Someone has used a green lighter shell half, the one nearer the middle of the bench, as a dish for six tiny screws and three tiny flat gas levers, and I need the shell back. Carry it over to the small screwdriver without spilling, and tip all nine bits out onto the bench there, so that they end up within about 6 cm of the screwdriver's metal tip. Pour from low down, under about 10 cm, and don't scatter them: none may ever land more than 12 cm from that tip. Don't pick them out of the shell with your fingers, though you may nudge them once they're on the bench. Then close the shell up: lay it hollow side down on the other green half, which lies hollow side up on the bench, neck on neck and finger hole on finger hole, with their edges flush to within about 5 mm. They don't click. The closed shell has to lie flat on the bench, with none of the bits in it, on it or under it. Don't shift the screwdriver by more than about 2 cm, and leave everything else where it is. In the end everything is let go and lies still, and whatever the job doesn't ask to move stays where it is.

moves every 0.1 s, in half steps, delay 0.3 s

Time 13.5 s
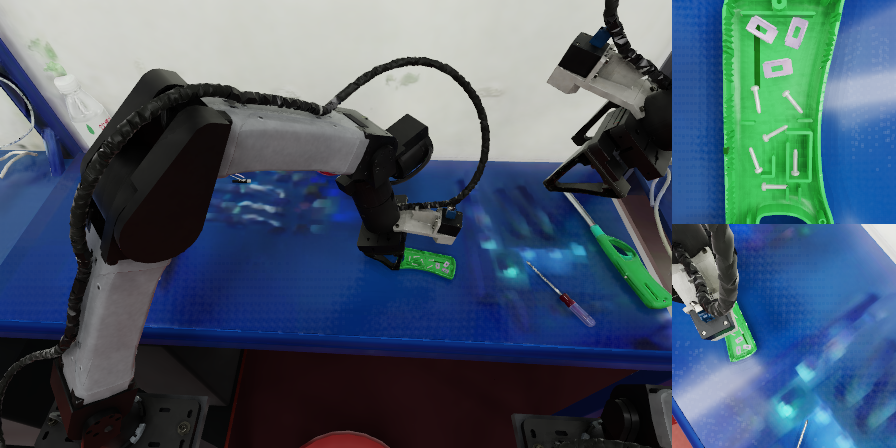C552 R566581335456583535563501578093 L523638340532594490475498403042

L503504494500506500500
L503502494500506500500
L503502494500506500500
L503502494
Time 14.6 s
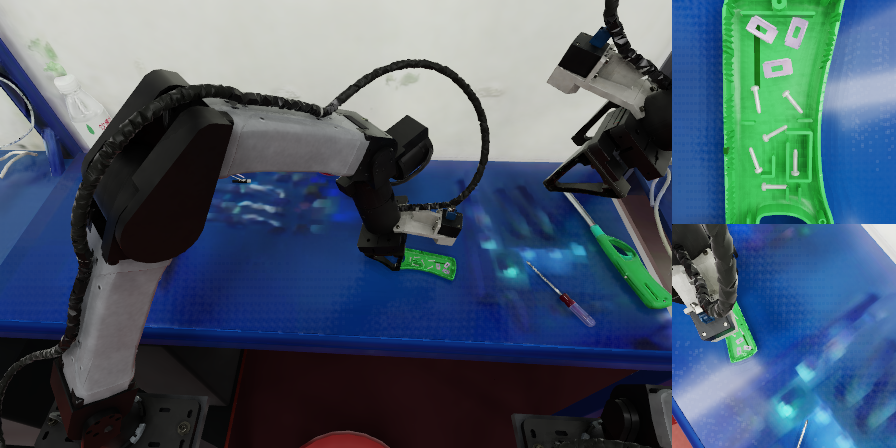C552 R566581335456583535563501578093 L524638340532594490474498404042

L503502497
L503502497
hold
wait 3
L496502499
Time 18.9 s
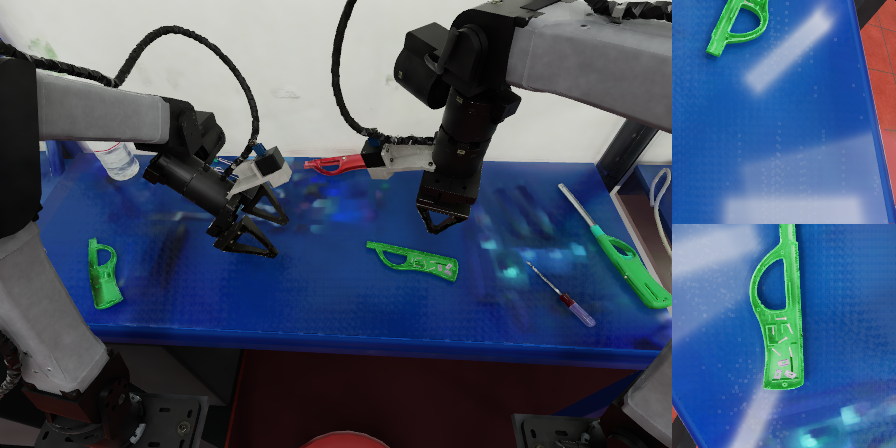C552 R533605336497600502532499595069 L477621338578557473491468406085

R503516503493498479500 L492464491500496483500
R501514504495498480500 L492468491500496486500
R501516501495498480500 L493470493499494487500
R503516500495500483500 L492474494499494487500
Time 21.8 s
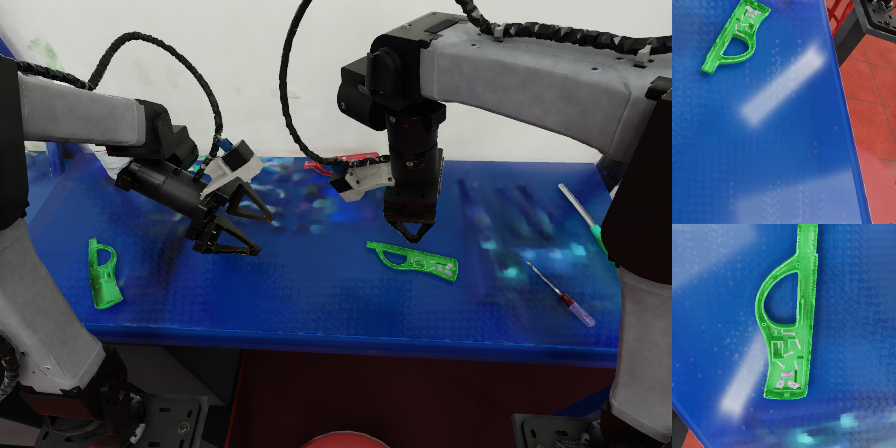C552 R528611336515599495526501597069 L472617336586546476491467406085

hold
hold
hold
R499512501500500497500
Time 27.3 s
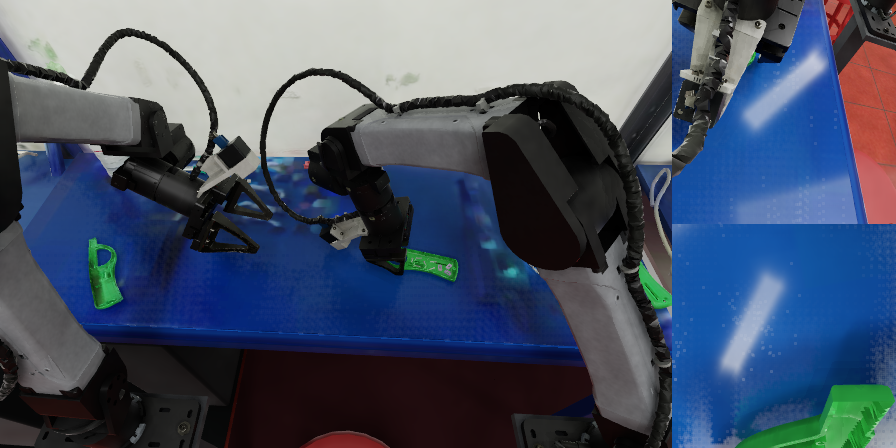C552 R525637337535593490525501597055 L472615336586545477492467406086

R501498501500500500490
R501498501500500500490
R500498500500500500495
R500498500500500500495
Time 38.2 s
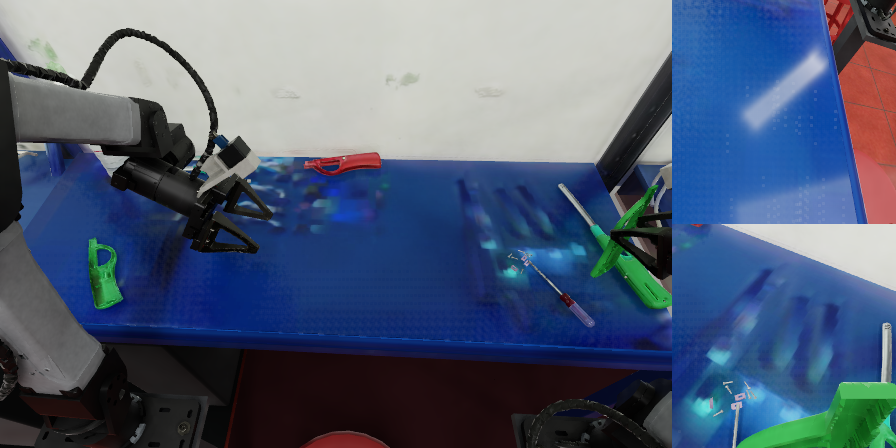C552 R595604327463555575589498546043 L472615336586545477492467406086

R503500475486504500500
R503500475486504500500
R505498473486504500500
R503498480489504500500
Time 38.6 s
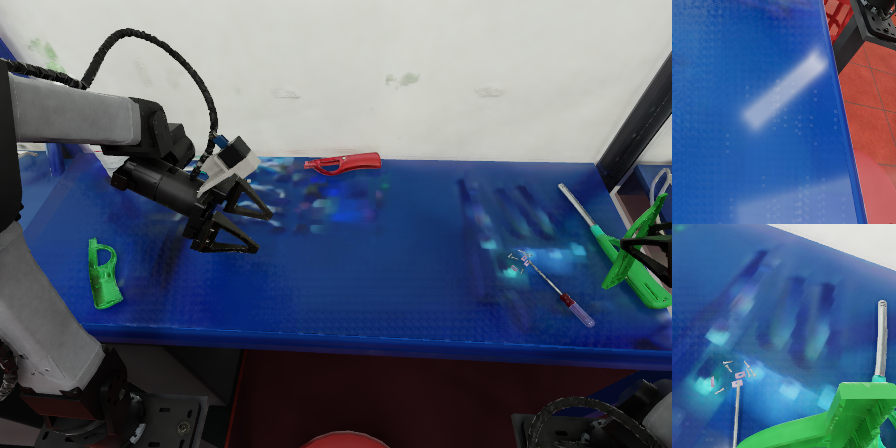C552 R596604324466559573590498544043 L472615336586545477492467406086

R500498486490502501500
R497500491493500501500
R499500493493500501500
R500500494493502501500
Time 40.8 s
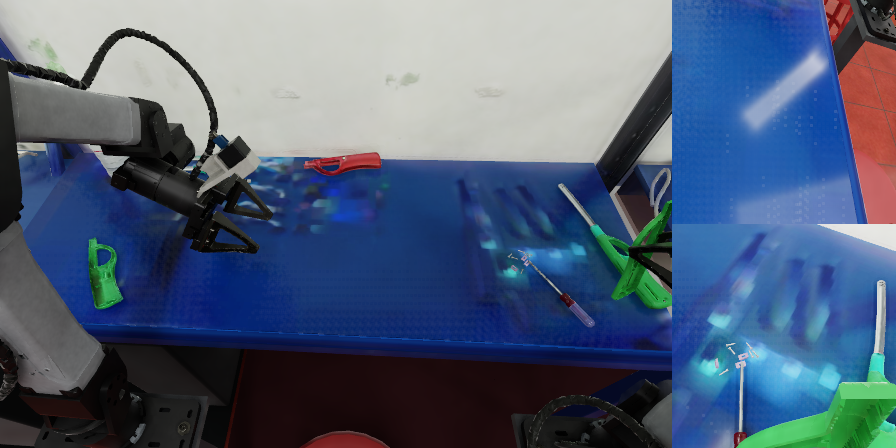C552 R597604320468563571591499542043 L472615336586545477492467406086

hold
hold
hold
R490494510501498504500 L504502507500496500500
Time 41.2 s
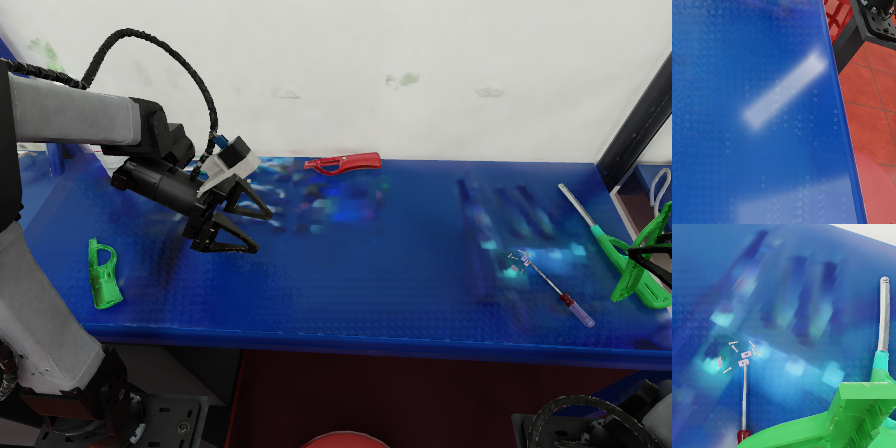C552 R597604320467564570591500542043 L472615336586545477492467406086

R481488518503494509500 L507504516500494500500
R461482535504490516500 L514510529500486497500
R445476550507486524500 L522514537501482496500
R444474551508488526500 L523514539500482494500
R441470554509490530500 L526508544502480493500
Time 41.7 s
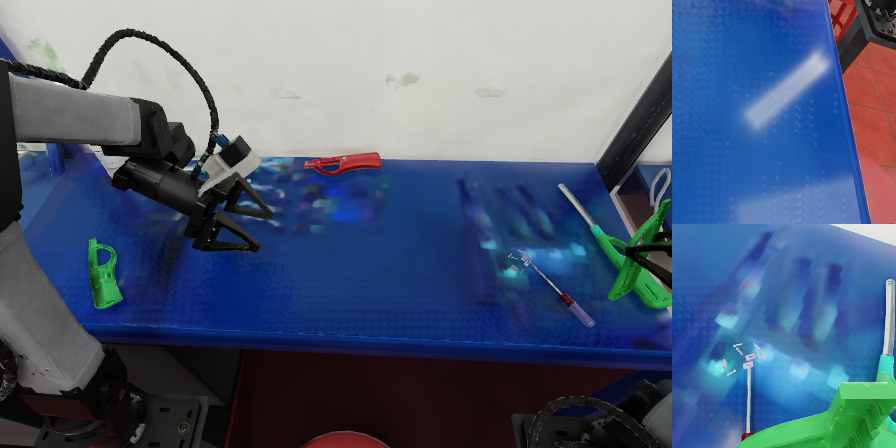C552 R595604321465564569590502544043 L472616337587545479494467406086

R437468555511490531500 L529502547503480489500
R434468555511488531500 L527500543503482489500
R428472552509486533500 L530494543503482486500
R425476549509486536500 L530488543505484485500
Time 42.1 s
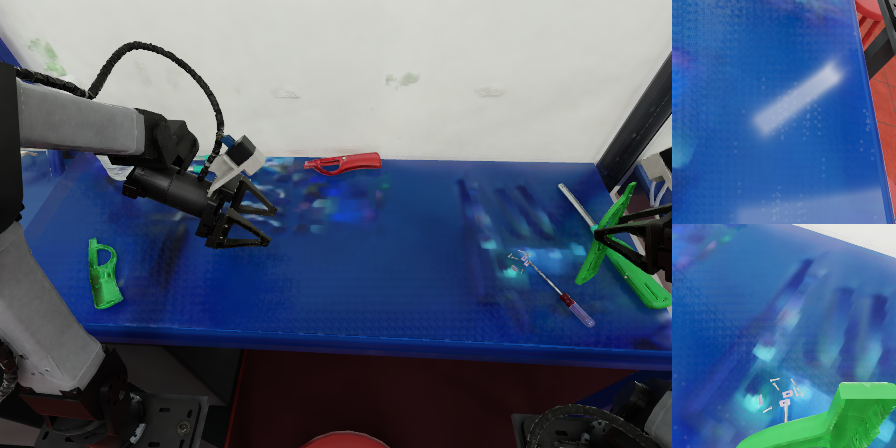C552 R586602327452559565585512552043 L474620342589544486503465406086

R426480544508486534500 L529486539505486485500
R421484537506486535500 L530480537506486483500
R417484535506484535500 L530476535506488480500
R422484531506484533500 L529474530506490480500
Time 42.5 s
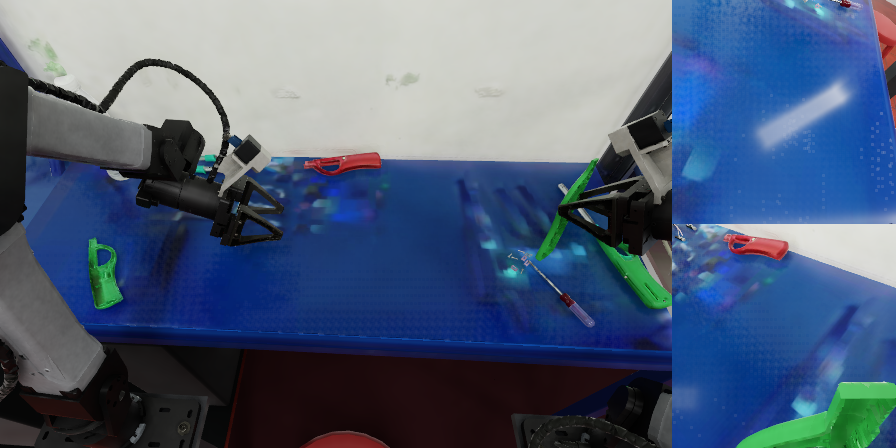C552 R574598335439550561577521560043 L477622346591540494511461408086

R420482530505482534500 L531466529506492480500
R417482527505482534500 L531462526506492477500
R425482520505482531500 L528462520506494480500
R420482515505480531500 L528456515506496477500
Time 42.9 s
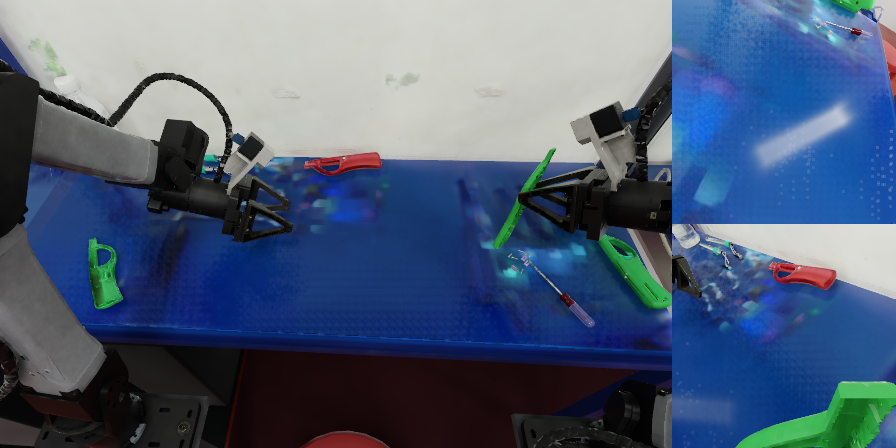C552 R562597339427540555568532566043 L480622349594535499515458411086

R418478513505480531500 L529448513508498476500
R431482509507482527500 L525452509507500479500
R428482503505480528500 L525448503509502478500
R424478501506480530500 L526442498508502476500
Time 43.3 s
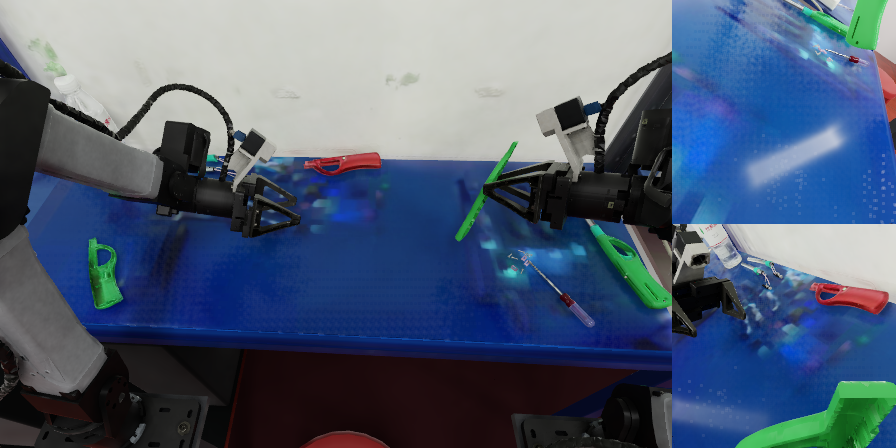C552 R550597342417530547556542572043 L484620351596527503516453413086

R436480497507482524500 L521450496509502480500
R435480493507480524500 L523444489507504479500
R431474492507478527500 L523438483509506478500
R417480486504474530500 L525436468506510477500
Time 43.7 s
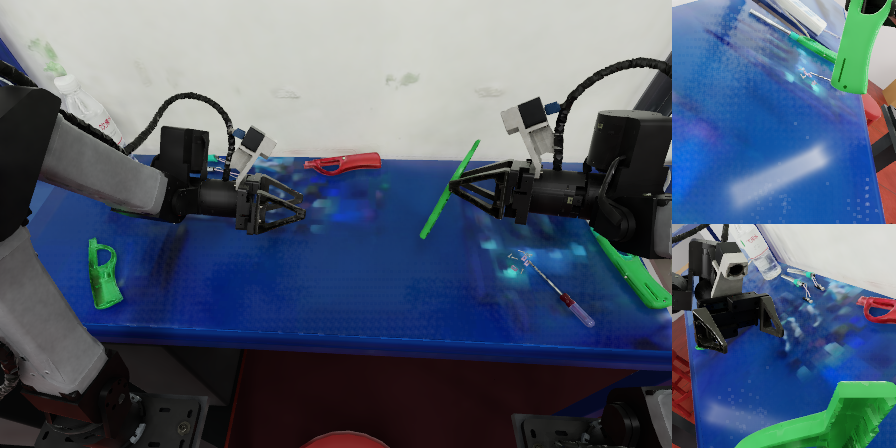C552 R538597343409520537542550576043 L487617350598519503512448416086

R411480477502472531500 L526432461506512477500
R426474474506476530500 L532430453506514477500
R438468473509478527500 L538430447506516477500
R458466479511484523500 L555442459509512480500
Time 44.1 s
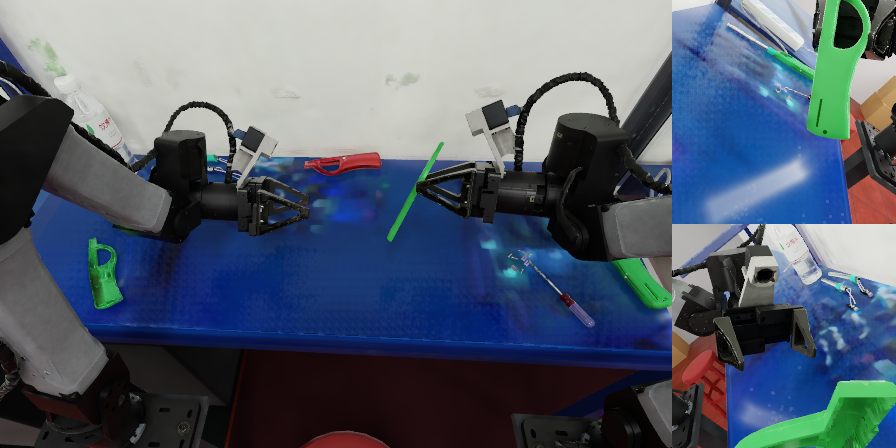C552 R526597343404511526527556578043 L489613346599510500506442419086

R473466484511488517500 L563456476512506486500
R486468488511494514500 L551472493512500489500
R492472491513496510500 L545482507511494492500
R494478494510498507500 L544484516511490492500
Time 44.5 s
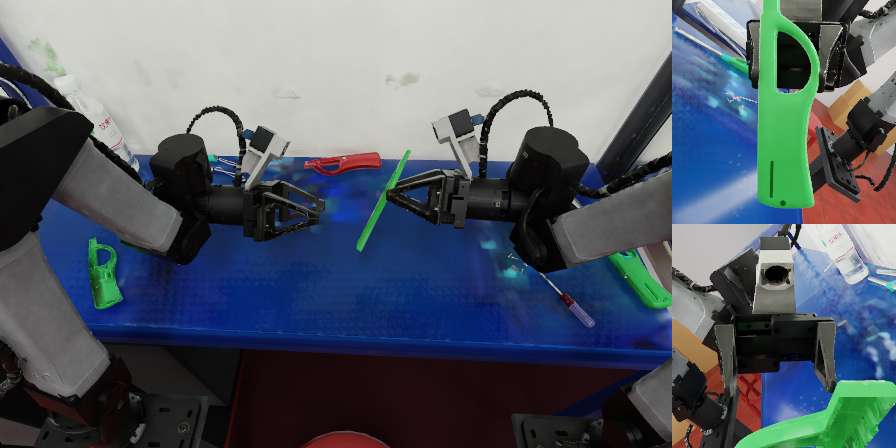C552 R516597340401501515513561578043 L496606337599502490493440421086

R496484496508498506500 L539484518513490493500
R496486496507498504500 L536484515513490493500
R496488496508498503500 L532486516513490493500
R497488494508500503500 L529488516511490495500
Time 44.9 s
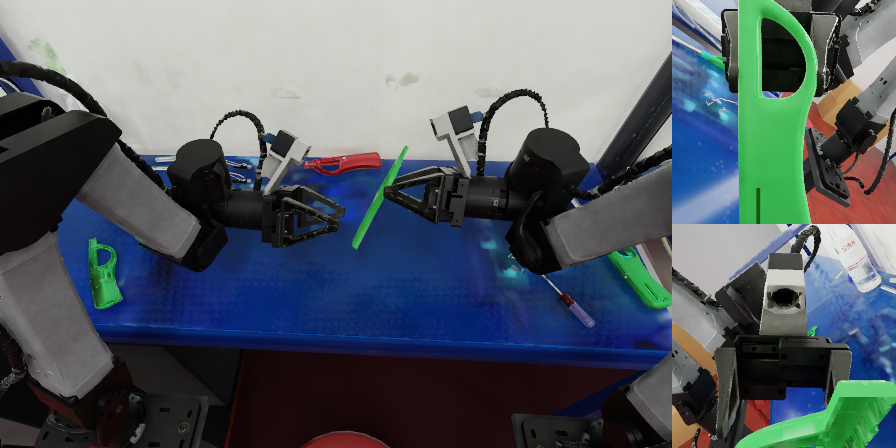C552 R515595339401498514510560580043 L503606334599500487490439421086

R497490494508500503500 L529488516511490495500
R497490494507500504500 L527486516513490493500
R497490494507500504500 L522488517511490495500
R497490494508500503500 L521488516511492495500
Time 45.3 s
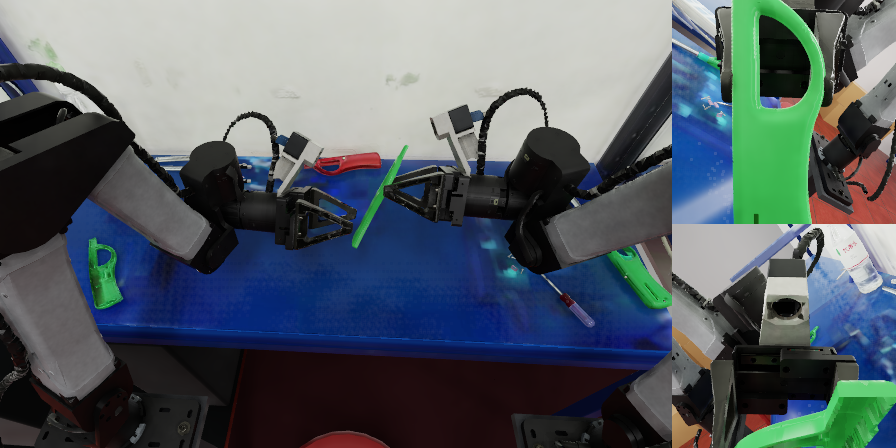C552 R515595339401497514509560580043 L507606333599501487490439421086

R497492494506500503500 L521486516511492495500
R497492494506500503500 L520488515511492495500
R497492494506500503500 L517490514511492495500
R497492494506500503500 L512490516510492496500
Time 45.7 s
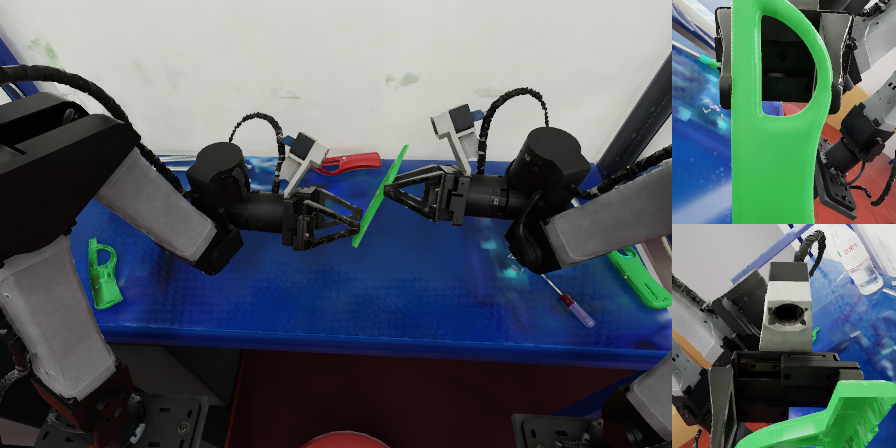C552 R515594339401497513509559580043 L509606333599501488491440421086

R497492494506500503500 L510490516511492495500
R497492494506500503500 L511488514511492495500
R499494496506500503500 L511488514511494495500
R499496496 L511488514511494495500
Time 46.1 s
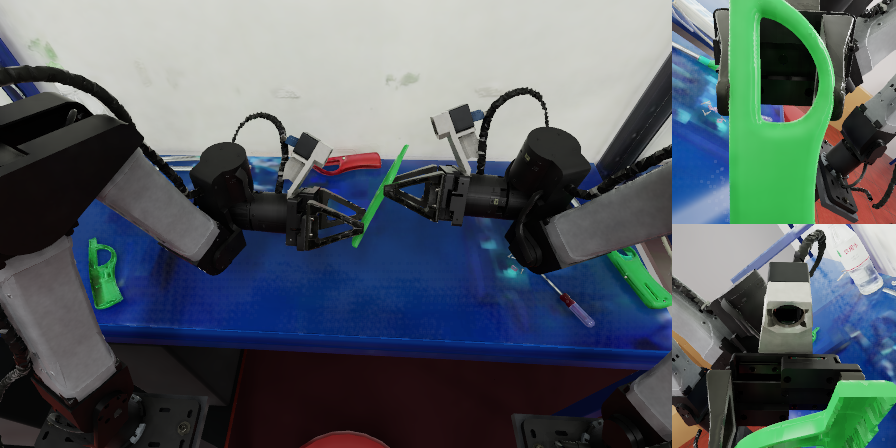C552 R515594339401497513509559580043 L510606333599501488491439421086

L510488513511494495500
R500504497 L510488513511494495500
R501504499 L510488513511494495500
R501506499 L510488513511494495500
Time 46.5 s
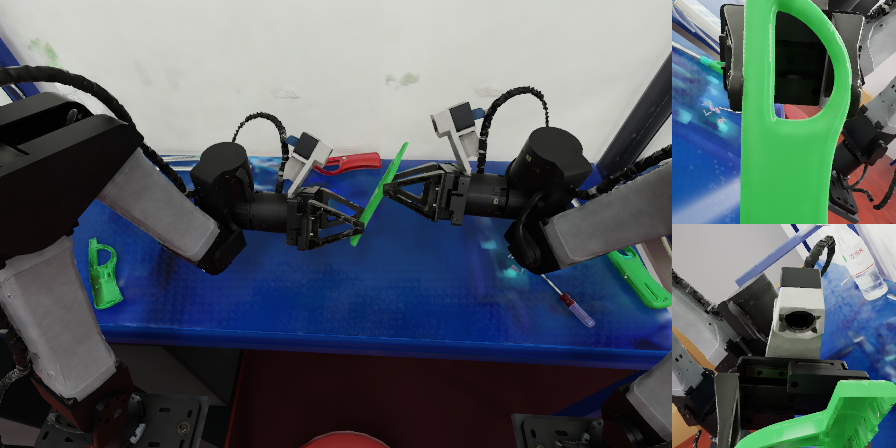C552 R515593339401495513508557582043 L510606333599501489491439421086

R501506499 L510488513511494495500
R501506499 L510488513511494495500
R501506499 L508488511511494495500
R501506499 L505490509510496496500
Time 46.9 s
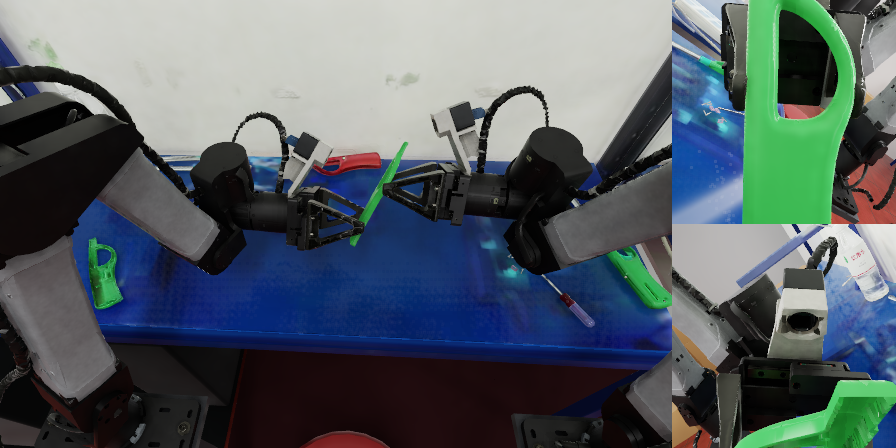C552 R515593339401495512508556582043 L510606334599501489491439421086

R501506499 L503492506509498497500
R501506499 L501494504506498497500
R501506499 L500496503
R501506499 L501496501
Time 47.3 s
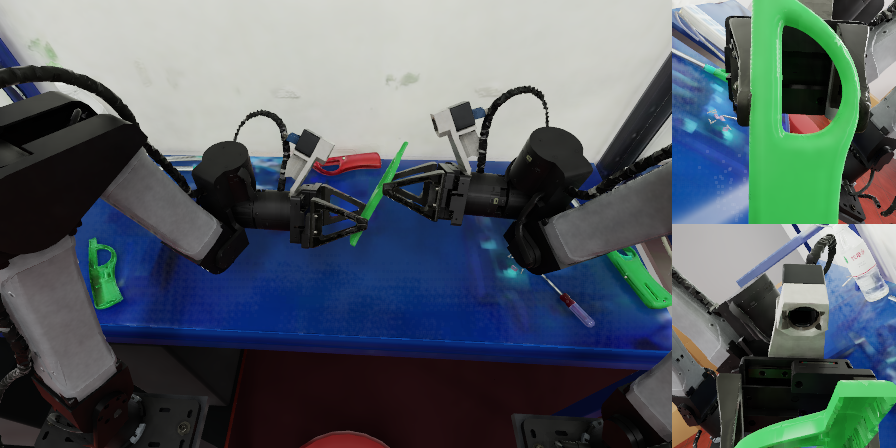C552 R515593339401495512507556582043 L511606335600500491492442419086

R501504499
hold
hold
hold
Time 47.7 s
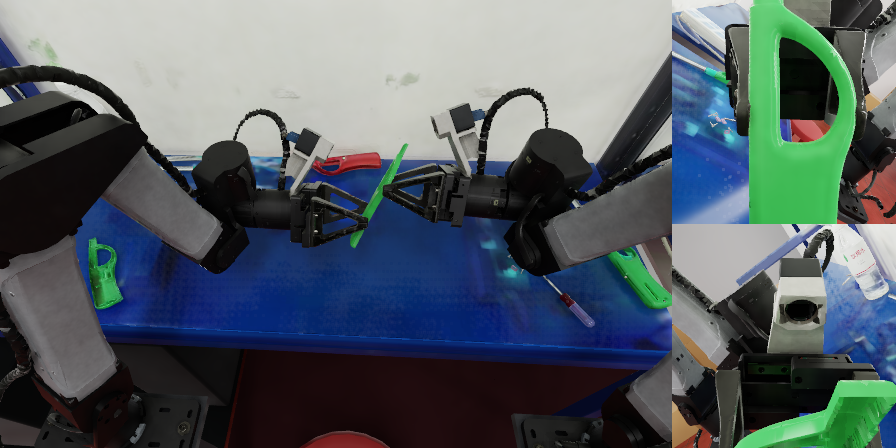C552 R515593338401495513508557582043 L511605335600499491492442419086

hold
hold
hold
hold
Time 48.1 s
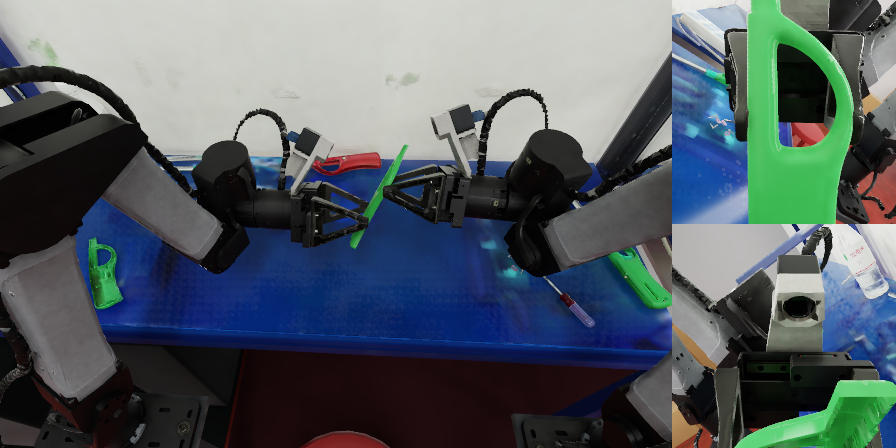C552 R515594338401495513508557582043 L511605335600499491492443418086

hold
L503496503500500500495
L507490507500500500495
L506490506500500500490
L503494506499500501490
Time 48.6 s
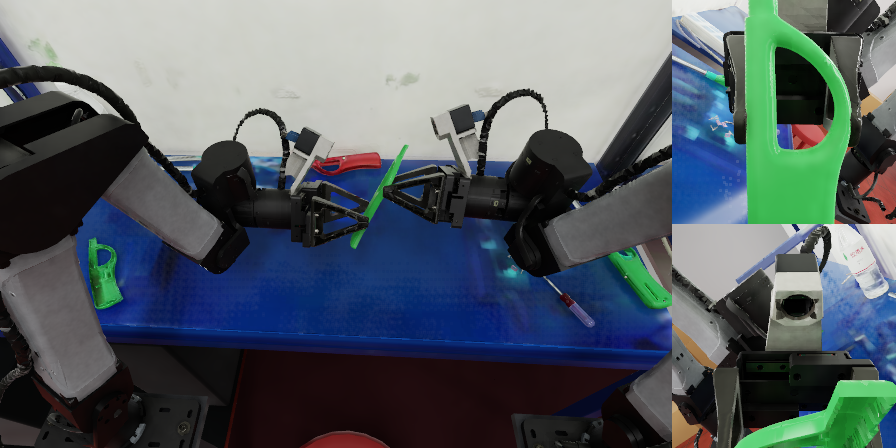C552 R515594338401495513508557582043 L511605335600499491492444418085

L500498503499500501490
L500498503499500501490
L500498503499500501490
L500496503499500501490
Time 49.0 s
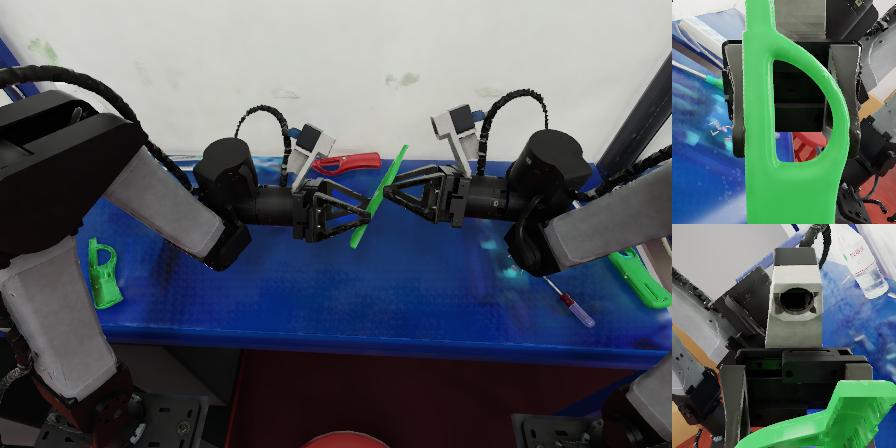C552 R515594338401495513508557582043 L512604336600498491492444417072

L500498503499500501490
L499496501499500501490
L500496500499500501490
L500496500499500501490
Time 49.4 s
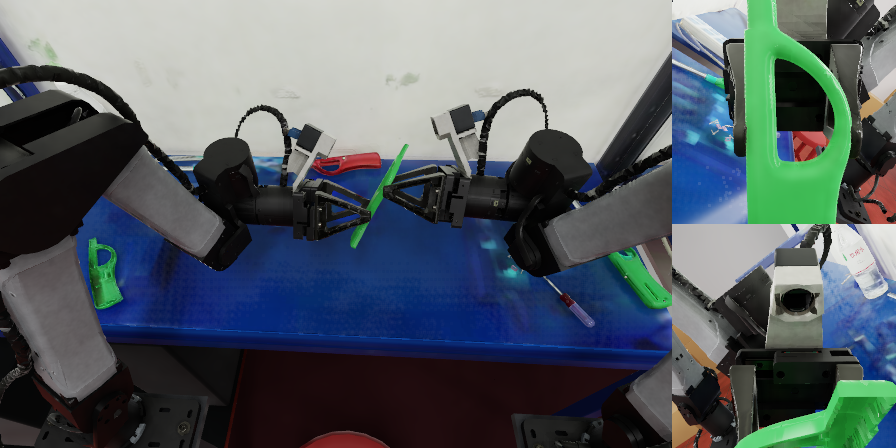C552 R515594338401495513508557582043 L512604336600499491492444417057

L499496501500500500490
L499496501500500500490
L499496501500500500490
L500498503499500501490
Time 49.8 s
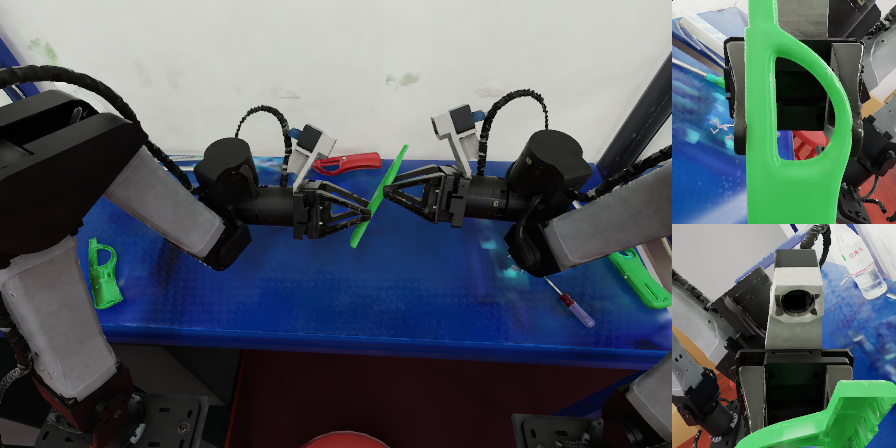C552 R515594339401495514509557581043 L512604336600499491492444418042

L500498503499500501490
L500498503499500501495
L500498503499500501495
R499498499501496499528 L500498503499500501495
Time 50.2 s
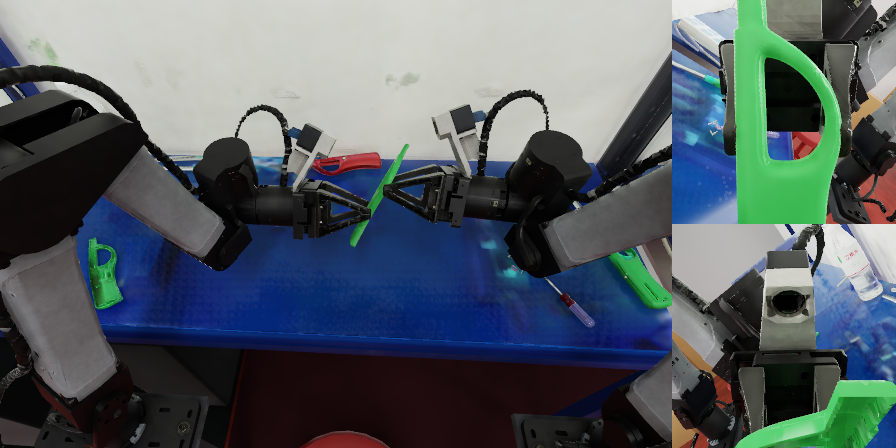C552 R515594339401495515509558581043 L512604336600498491491445417035

R499498499501496499528 L500498503499500501505
R499498501500498500517
R499498504 L497496500
R498496507 L497494500
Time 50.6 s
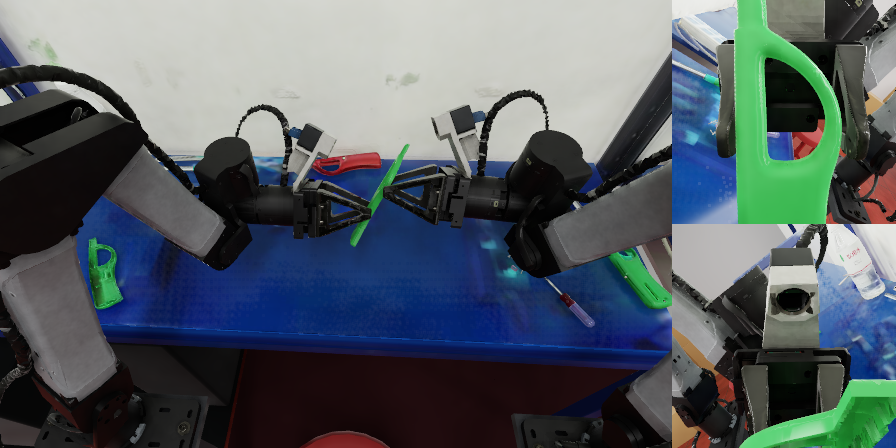C552 R515594338401496513508558581061 L512604336600499491492444418035

R500498508 L497494500
R508496509 L484488504
R515498507 L470482509
R531498503 L449482519497490506500
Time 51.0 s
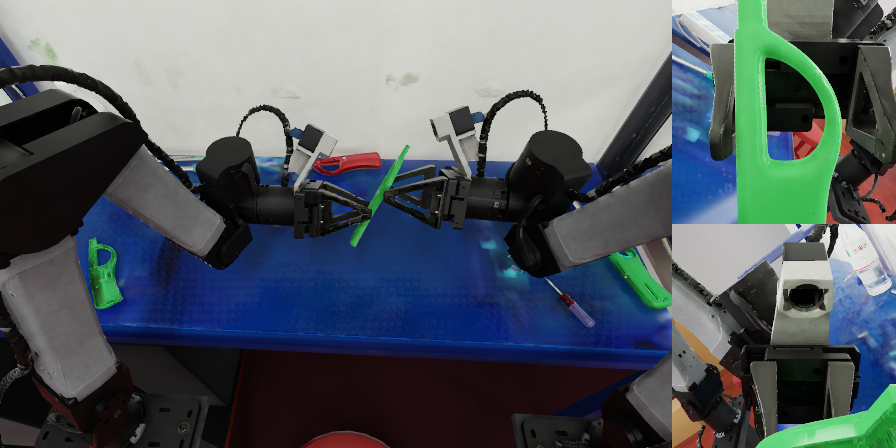C552 R515594338401496511507558581069 L512605336600499491492443418035

R549498502 L429484527493480510500
R559500498 L422496525488470517500
R560498493 L422516523483466522500
R550496491 L426534521475462526500
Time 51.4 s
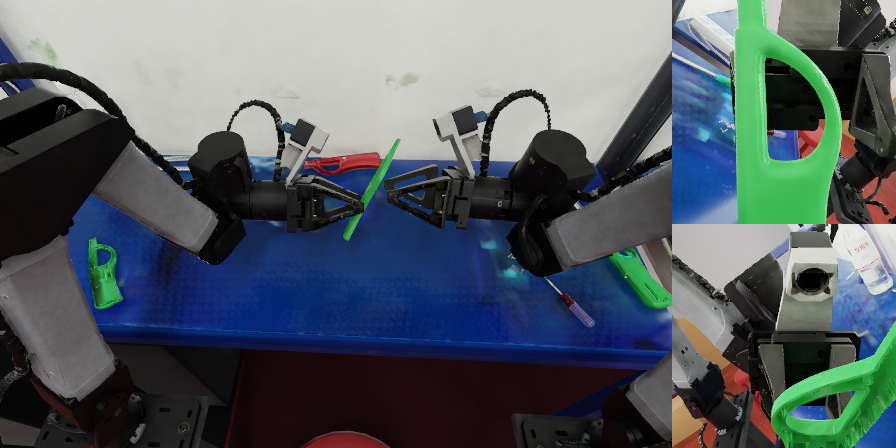C552 R517594338401496511506558582069 L508603339600500495496443418035

R541496491 L425544525473458529500
R528494492 L422550523473458529500
R521496493 L419552520471456531500
R513496496 L418554515472456532500
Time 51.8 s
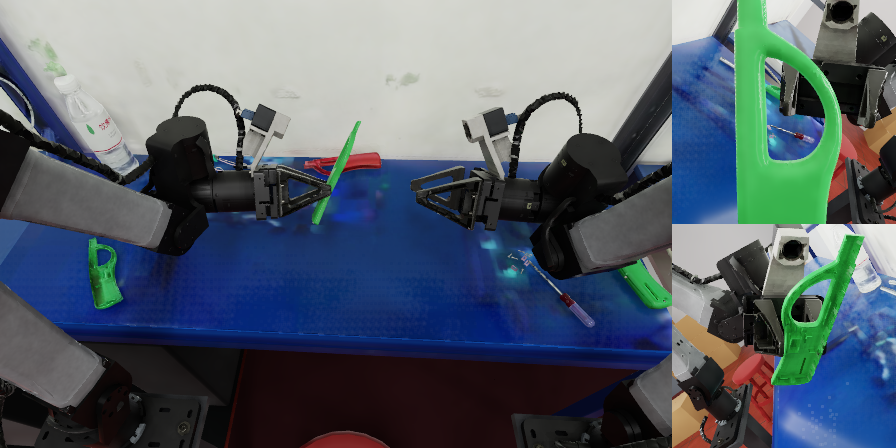C552 R526595338401496512507558581069 L496601344599509513516440422035

R510498499 L416554511472458532500
R506498500 L414554508472458532500
R506498503 L411556505470458532500
R506498503500506500500 L409552501471458533500
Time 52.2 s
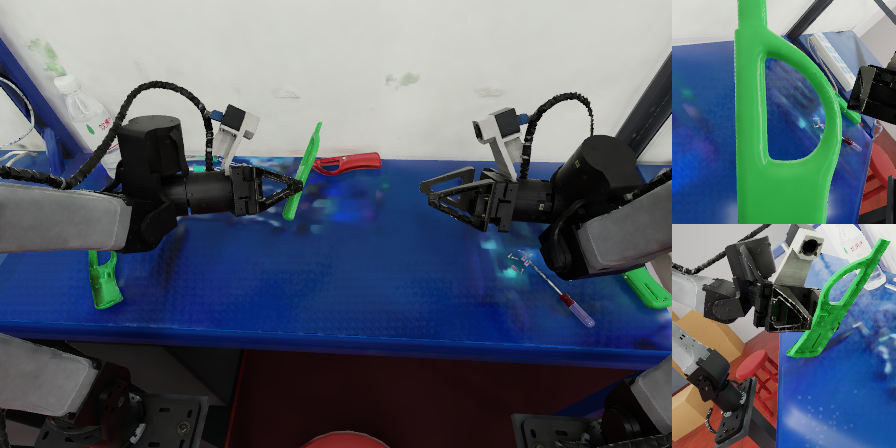C552 R529594336401495510506557582069 L484604349591524533541436434035

R506498506500506500500 L408548500472458532500
R506500506499506501500 L407540498475458532500
R506502506497506500500 L407534498477458533500
R506502506497506500500 L407530495477460533500
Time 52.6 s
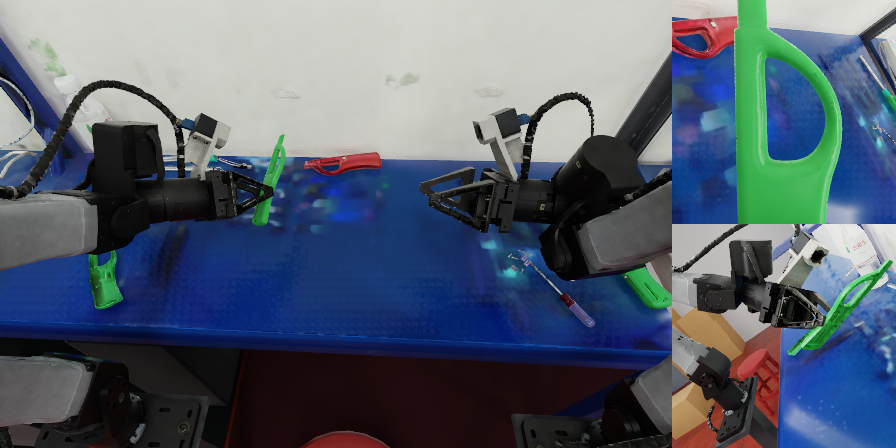C552 R529594336401495509505557582069 L471611350577543547563437454035

R506504506497506500500 L404530492477460533500
R506504506497506500500 L403532488477460533500
R506504506497506500500 L403532483477460533500
R506504506497506500500 L401528478477460533500
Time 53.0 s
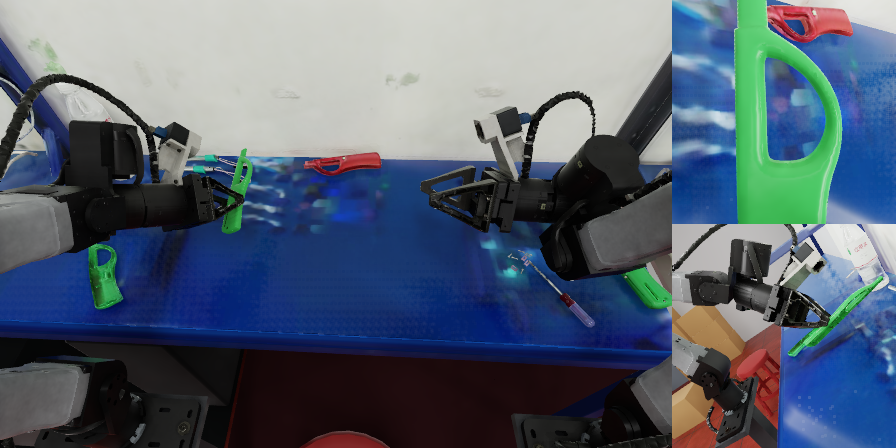C552 R529594336401495509505556583069 L457615350558559556580445475035

R506504506497506500500 L400526477477460533500
R506502506497506500500 L400524474475460535500
R503502506497506500500 L402526470475462535500
R501500507 L402526464475462535500
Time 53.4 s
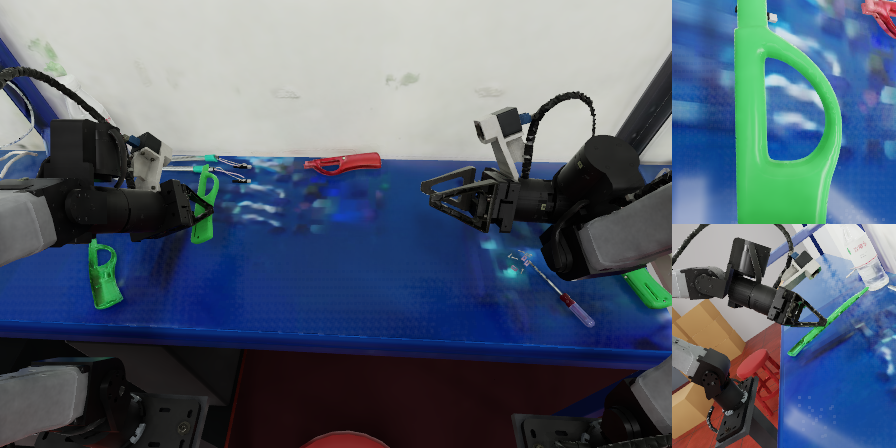C552 R529594336401495509505556583069 L442620348536574557591458498035

R501500507 L407526461475464532500
R500500506 L430520470481472527500
R500500506 L440516475483476522500
R500500506 L447514476485478520500
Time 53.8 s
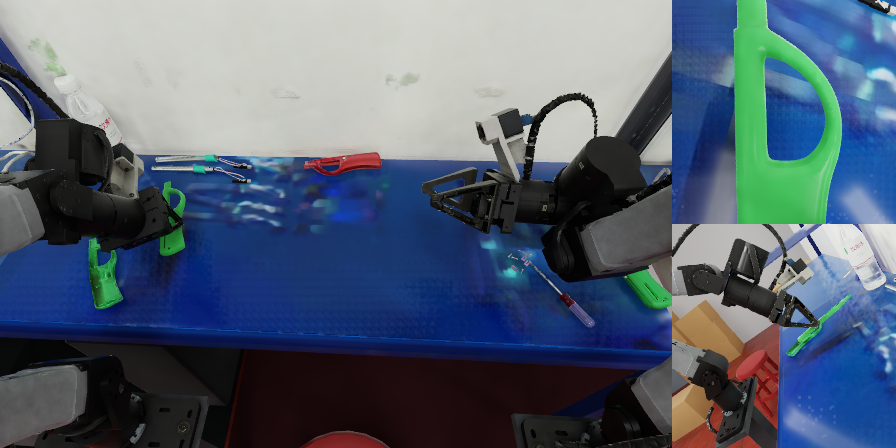C552 R529594336401495510506557582069 L429624344513585552595474519035

R501498504 L448514478486478517500
R501498504 L458510482488482514500
R501500504 L465510484490484513500
R501500504 L469506485493486510500
